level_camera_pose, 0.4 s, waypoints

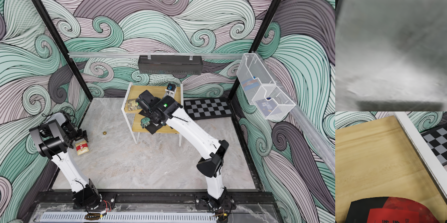R 16 525 485, 30 53 80, 92 5 -38, 86. L -566 860 454, 8 99 -13, 86 0 50, 85. Camera 873, 0 76 65, 100 0 0
R504631371530553580592505462086 L359715364508599487586500550085

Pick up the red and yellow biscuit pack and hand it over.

R505633370529557577593503463082 L358716364507599488586500550073
